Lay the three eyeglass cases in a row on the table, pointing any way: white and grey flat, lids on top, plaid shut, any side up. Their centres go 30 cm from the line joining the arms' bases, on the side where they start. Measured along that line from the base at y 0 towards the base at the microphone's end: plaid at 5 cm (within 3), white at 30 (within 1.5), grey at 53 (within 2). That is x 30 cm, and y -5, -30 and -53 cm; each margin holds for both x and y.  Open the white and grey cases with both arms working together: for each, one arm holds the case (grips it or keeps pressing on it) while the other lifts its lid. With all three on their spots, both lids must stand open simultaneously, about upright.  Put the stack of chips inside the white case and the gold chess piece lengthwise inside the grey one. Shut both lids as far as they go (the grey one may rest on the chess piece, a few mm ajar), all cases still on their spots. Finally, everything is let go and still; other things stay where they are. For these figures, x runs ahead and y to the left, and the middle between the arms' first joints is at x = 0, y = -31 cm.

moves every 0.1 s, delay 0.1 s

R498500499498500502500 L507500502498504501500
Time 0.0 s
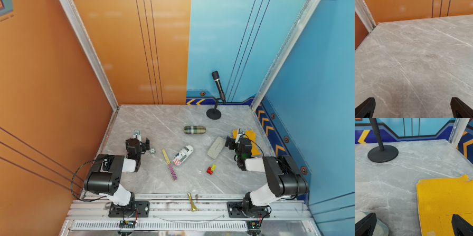C549 R595703382514541590599498485094 L436705379485540590598514511093

R495500499496500504500 L514500504496507502500
R489499497490501509500 L534498511491518505500
R484494497486503513500 L552494519488528508500
R476492496480505518500 L570490526486539510500
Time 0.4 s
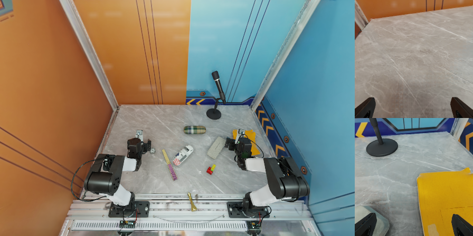C549 R593703381513548587599502485094 L443706381494547588599517498093

R473498491473507521500 L580494524483546511500
R470508483464511521500 L586503520480550511500
R469514476459514521500 L588512515478553510500
R467517470454519518500 L588514510479553508500
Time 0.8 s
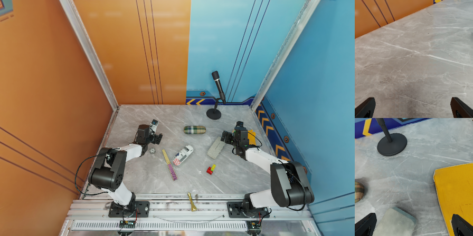C549 R582696383505567574596517478094 L468701394527558577585523453093

R467521465450523515500 L587512507481553505500
R471521462450525510500 L583509504484551502500
R475517459453526505500 L578507501485549499500
R486514460462523501500 L571506498486545497500
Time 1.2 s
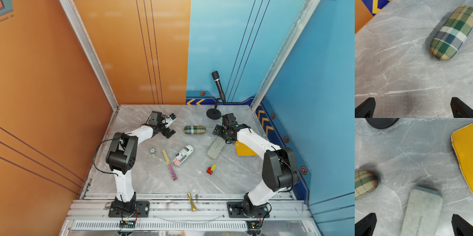C549 R569699381504592540587516454094 L494702403556568548552517416093

R493511463470519498500 L566504496487542495500
R501508468480513497500 L558503492488537493500
R504504477487508497500 L552503489488533492500
R504502485492505498500 L537504485489526493500
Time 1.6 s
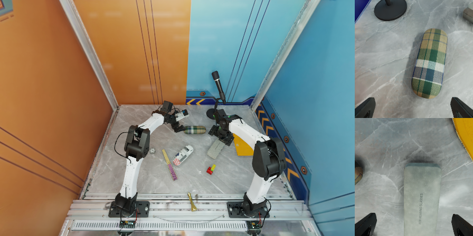C549 R567701374508598519580505440094 L514702409571567521520510402093

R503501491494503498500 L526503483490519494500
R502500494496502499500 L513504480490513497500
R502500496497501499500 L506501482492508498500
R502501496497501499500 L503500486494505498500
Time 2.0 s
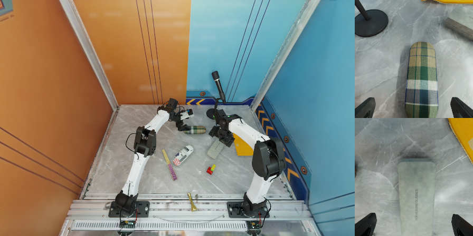C549 R567701373509598517579503438094 L521702408575565508507505400093

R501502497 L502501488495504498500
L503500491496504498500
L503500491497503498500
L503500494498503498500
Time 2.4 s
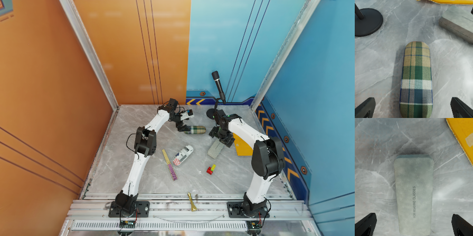C549 R568701372510599514578501438094 L521702406576565505505502400093

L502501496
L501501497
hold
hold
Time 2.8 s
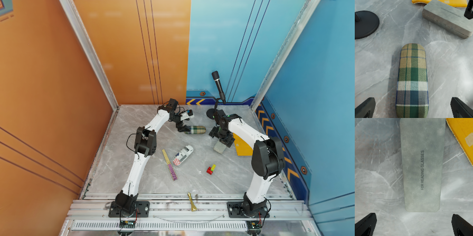C549 R568701372510599514578501438094 L521702405577564502503500400093

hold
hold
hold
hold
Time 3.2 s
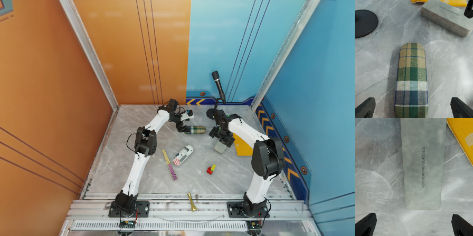C549 R568701372510599514578501438094 L521703405577564502503500400093

L500499501
L500498501
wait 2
R506499504 L500504502
R511499509 L500510502
R524501520500498499500 L502521503
R535503528500497499500 L504533503500501500500
R537512528499496499500 L507541502
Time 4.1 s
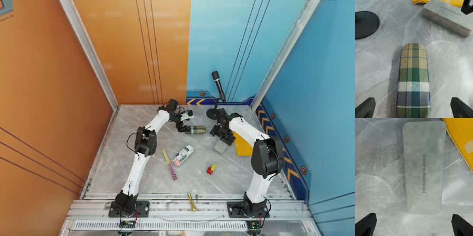C549 R572701377510598515578502437094 L522705406577564503503502400093

R531517524499495499500 L509543500
R517526515499494500500 L509535499
R507530511500495501500 L509525500
R502533507501496501500 L506515502
